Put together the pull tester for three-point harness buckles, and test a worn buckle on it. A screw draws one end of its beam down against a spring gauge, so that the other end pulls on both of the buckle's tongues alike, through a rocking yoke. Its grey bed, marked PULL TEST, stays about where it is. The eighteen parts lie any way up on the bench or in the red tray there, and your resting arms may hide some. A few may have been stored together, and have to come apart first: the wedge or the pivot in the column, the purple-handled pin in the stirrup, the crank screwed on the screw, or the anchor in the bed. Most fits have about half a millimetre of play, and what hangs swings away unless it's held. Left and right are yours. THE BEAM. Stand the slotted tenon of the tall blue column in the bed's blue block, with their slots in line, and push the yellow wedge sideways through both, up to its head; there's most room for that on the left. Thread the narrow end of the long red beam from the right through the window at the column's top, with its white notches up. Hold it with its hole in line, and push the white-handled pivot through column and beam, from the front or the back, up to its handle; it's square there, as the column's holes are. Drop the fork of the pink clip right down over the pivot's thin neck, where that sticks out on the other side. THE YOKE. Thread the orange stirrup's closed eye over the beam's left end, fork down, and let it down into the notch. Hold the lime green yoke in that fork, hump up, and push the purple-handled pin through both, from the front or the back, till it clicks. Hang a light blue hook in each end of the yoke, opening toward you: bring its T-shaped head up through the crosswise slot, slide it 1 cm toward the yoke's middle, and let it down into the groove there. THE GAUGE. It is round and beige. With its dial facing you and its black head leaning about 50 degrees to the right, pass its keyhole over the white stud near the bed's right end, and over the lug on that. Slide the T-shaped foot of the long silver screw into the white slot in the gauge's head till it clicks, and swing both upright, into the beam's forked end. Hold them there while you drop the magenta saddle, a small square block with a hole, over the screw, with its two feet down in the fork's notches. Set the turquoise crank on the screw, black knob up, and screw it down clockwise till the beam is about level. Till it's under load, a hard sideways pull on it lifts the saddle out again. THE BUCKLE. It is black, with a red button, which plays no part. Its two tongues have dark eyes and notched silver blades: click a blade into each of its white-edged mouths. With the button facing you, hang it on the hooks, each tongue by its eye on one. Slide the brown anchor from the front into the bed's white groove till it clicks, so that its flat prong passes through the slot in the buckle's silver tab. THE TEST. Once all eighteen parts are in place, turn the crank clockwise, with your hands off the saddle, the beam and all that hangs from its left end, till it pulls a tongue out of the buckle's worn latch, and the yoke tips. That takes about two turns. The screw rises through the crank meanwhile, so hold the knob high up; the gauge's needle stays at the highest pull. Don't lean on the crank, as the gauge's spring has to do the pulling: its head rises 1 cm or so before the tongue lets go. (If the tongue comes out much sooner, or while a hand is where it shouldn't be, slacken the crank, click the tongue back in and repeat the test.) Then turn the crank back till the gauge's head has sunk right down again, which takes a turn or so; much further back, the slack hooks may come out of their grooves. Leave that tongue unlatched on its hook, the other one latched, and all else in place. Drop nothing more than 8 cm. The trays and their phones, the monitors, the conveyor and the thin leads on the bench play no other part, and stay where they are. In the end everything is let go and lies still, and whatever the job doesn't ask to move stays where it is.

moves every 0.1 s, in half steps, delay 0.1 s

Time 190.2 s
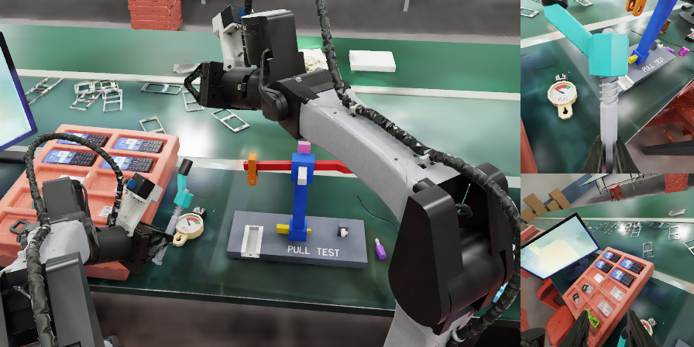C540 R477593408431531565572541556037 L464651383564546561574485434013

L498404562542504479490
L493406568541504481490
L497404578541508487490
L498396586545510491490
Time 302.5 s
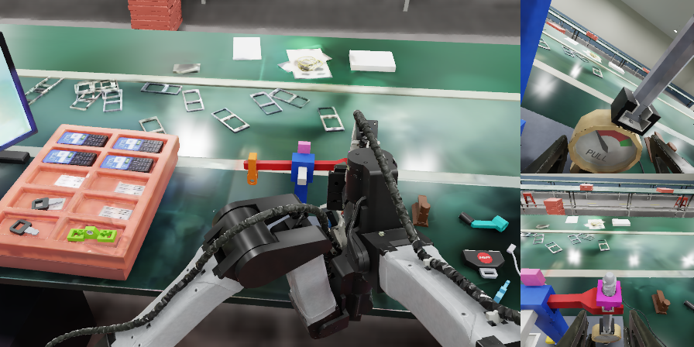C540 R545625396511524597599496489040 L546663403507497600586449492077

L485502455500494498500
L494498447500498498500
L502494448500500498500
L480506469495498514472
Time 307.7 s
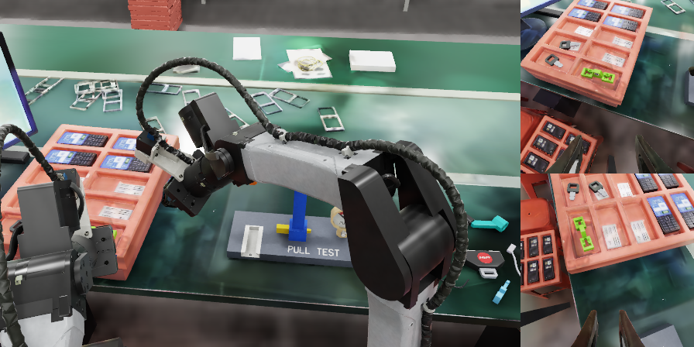C540 R459641391436572529535493593022 L438635360480563575597502524050

R449536490486474497500 L504482494506498496500
R443536490486474497500 L502480494506498498500
R422540497488470499500 L502484496506498498500
R443538490488476499500 L502492498
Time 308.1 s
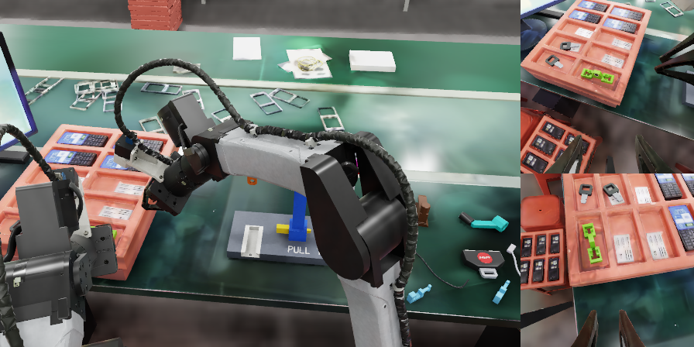C540 R448646393433572520523495597022 L438632359480561576597501525050

R447540488488476499500
R447536490490478501500
R436532498492478503500
R445536490490478503500
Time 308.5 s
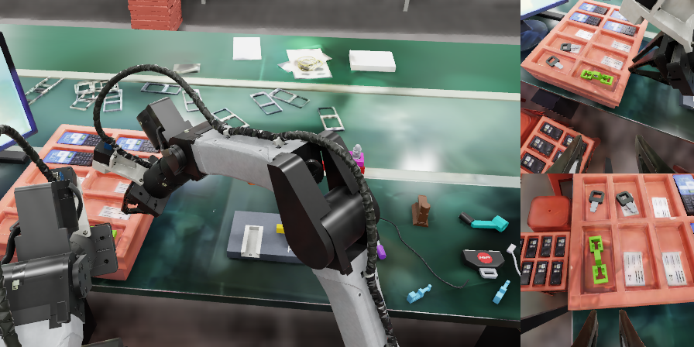C540 R440649395431571514516496599022 L439632359480561576597500525050

R457536487490482501500
R469534488490486499500
R475530488490488499500
R477530486490488497500
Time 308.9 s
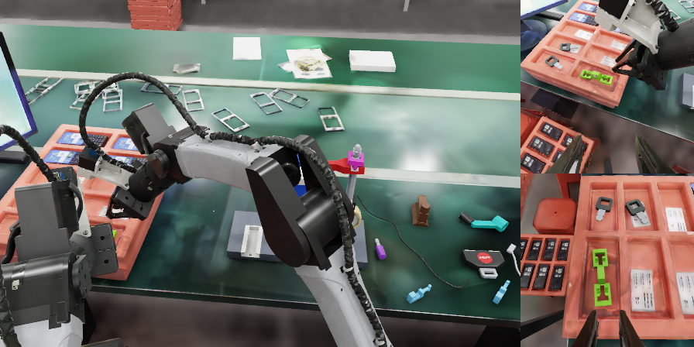C540 R433653395429570509510497599022 L439632359481561577597500525050

R483530487490490497500
R485530485490490497500
R489530485490492497500
R487530487490492497500
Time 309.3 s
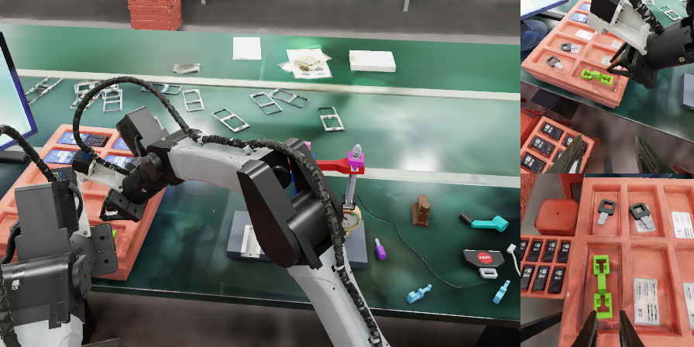C540 R430655395429570508508498600022 L439632359480561576597500525050

R487528487490492497500
R491522487492492497500
R497520486492494497500
R499518486492494497500
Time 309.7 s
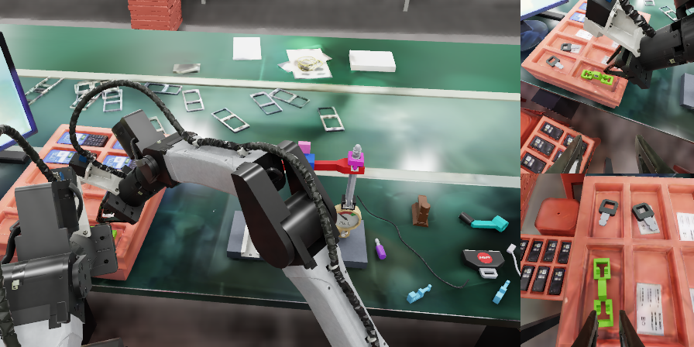C540 R429656395429570507507498600022 L439632359480561576597500525050

R501518486492494497500
R501518486492494497500
R501518486492494497500
R501518488492496495500
R503516490492496495500
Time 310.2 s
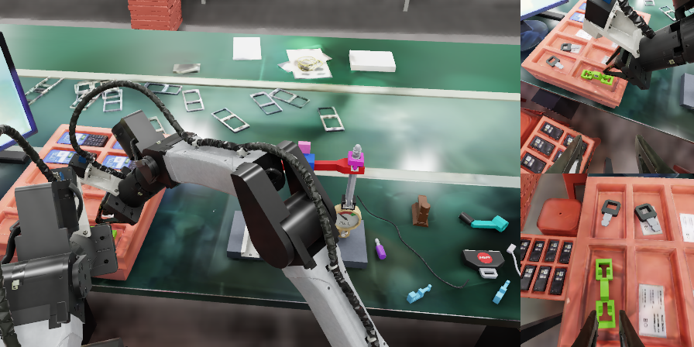C540 R428658394429570504506500600022 L439632359480561576597500525050

R502508494494498498500
hold
hold
R500496502
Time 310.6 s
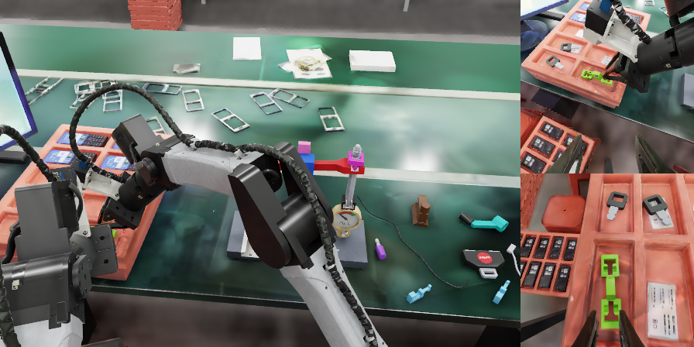C540 R429659393430571502504502600022 L439632359480561576597500525050

R500496504
R500496504
hold
hold
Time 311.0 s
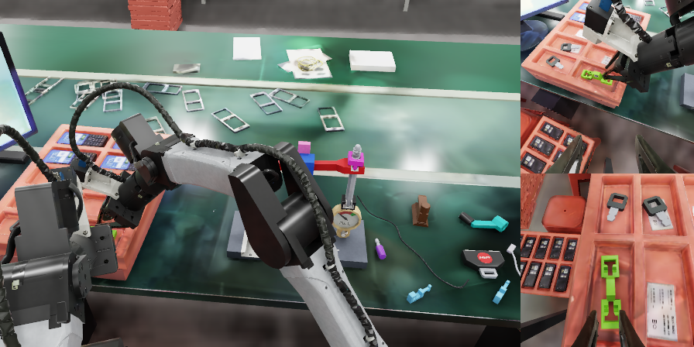C540 R428658393429571502504502600022 L439632359480561576597500525050

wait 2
R490508505504500500500
R475514510506500502500
R471526508
R470532504504500500500
R476532500
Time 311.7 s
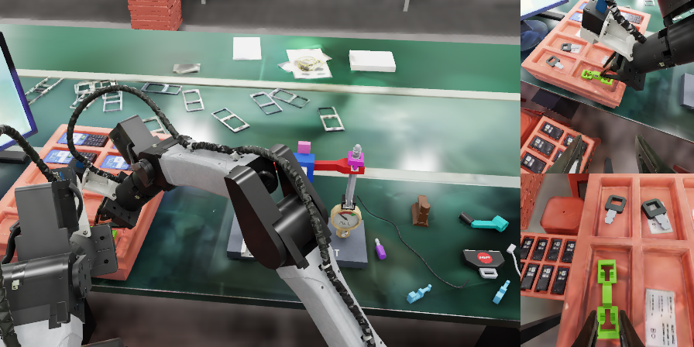C540 R425662394429571501503502600022 L439632359480561576597500525050

R480518503
R483510507
R483506509
R485506509
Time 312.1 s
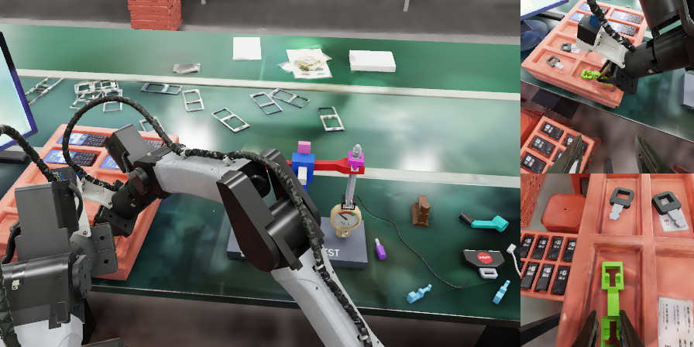C540 R424664393429570501502501600022 L439632359480561576597500525050

R487506507
R491506507
R491504507
R491504507
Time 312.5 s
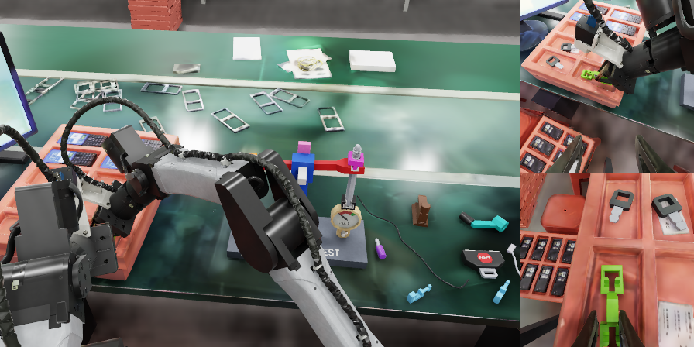C540 R423664393429570501502501600022 L439632359480561576597500525050

R491504507
R491504507
R494504506
R496504504
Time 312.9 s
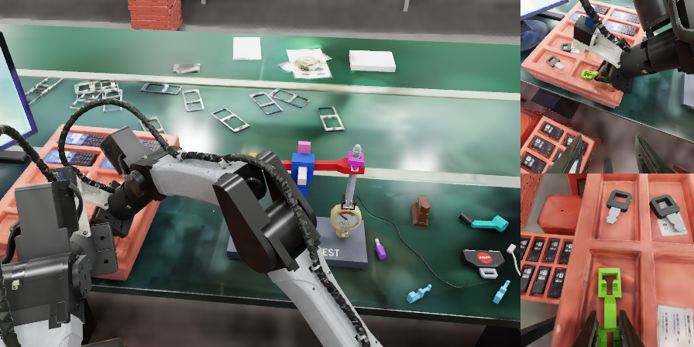C540 R422665394429570503504500600022 L439632359480561576597500525050

R498504502
R496504502
R494504502
R492506501
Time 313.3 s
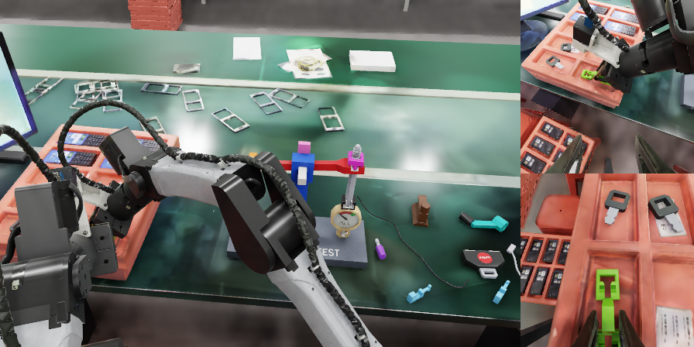C540 R421666394429570503504499600022 L439632359480561576597500525050

R492508499
R496506498
R498504498
hold
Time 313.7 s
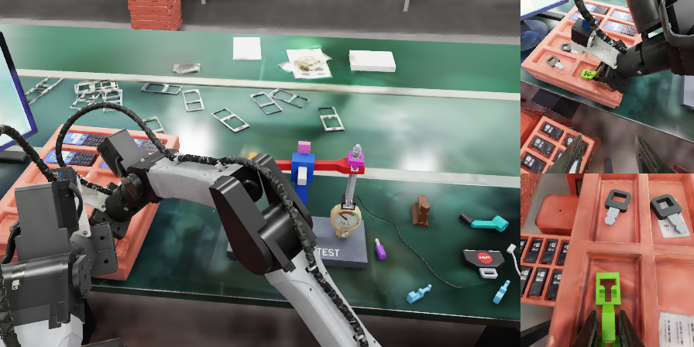C540 R421666394429570503504499600022 L439632359480561576597500525050

hold
hold
R500502500500500498479
R500504500498498498479
R500502500498498498491
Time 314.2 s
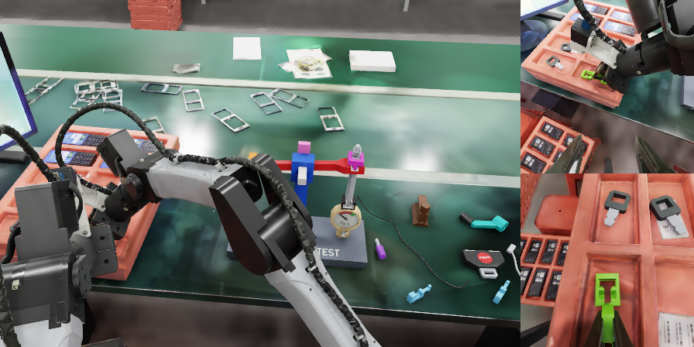C540 R420666395429570504504499600010 L439632359480561576597500525050

R502504498498498498491
R504504496498498498491
R504504496
R504502496
R504502496
R504502496
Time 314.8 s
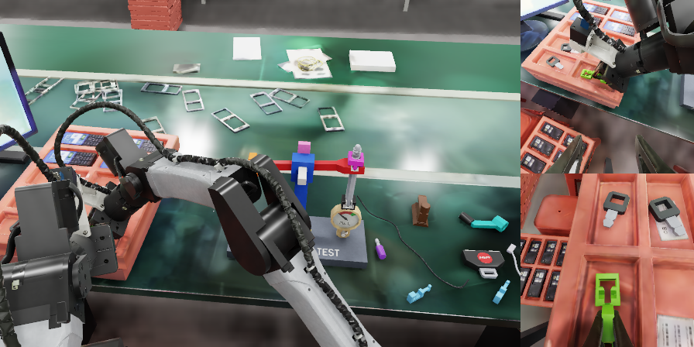C540 R420666395429570503504499600010 L439632359480561576597500525050

R504504496
R504504496
R504502496
R504502496
R504504496
R504504496
R502502496
R504504496
R502504496
R502504496
R502504498
R502502498
R502504498
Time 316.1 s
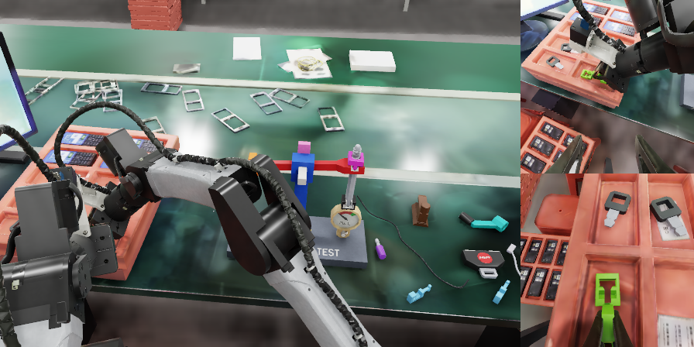C540 R420666395429570503503499600010 L439632359480561576597500525050

R502502498
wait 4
R502494500
R502486500
R510474499498502498491
R520462495496502496491
R520444499498502498491
R516428505502502502491
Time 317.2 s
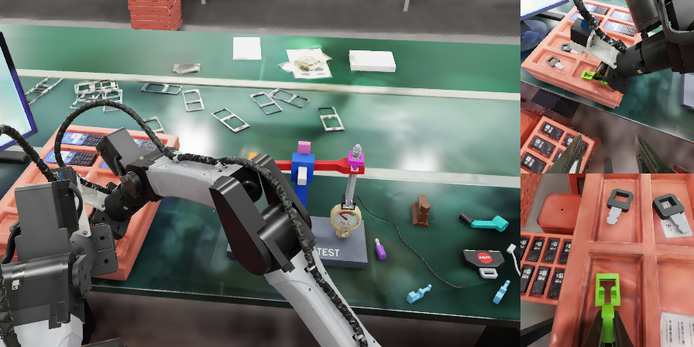C540 R422666393431572500503502600010 L439632359480561576597500525050

R510408527515504517491
R509390549526504530491
R518370561533506538491
R525354572539508545491
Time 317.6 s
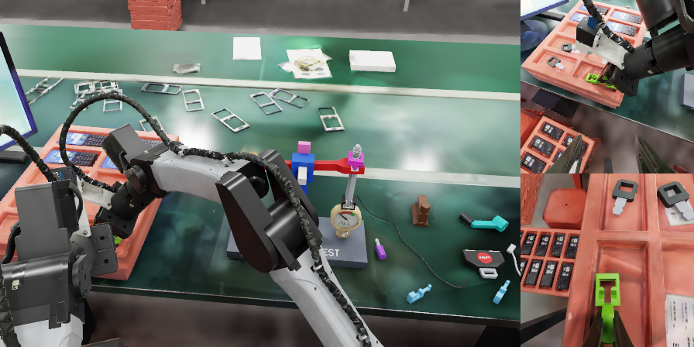C540 R428662393430571501504503600010 L439632359480561576597500525050

R516364565535508538491
R508364563537508539491
R508368553537506539491
R525372542538506537491
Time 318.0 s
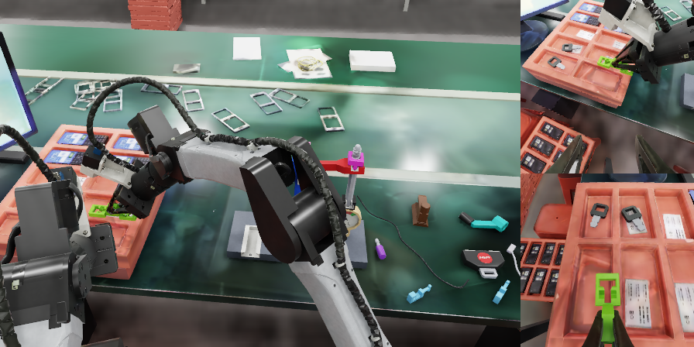C540 R434654399424564509509496600010 L439632359480561576597500525050

R535360544541508539491
R523366550540508535491
R503380544536504533491
R508384537536504531491 L510490503501500490500
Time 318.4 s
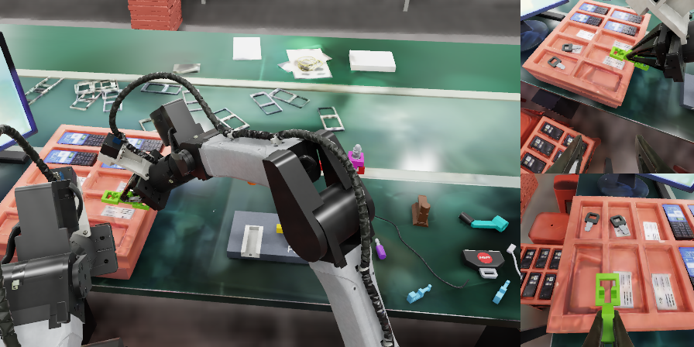C540 R440646403420557517513490599010 L439632359480561576597500525050

R530386530538506531491 L520480505501498478500
R550372529542508535491 L528472508502496468500
R536366537542508533491 L524474504504496472500
R538358537546508535491 L526476502502496470500
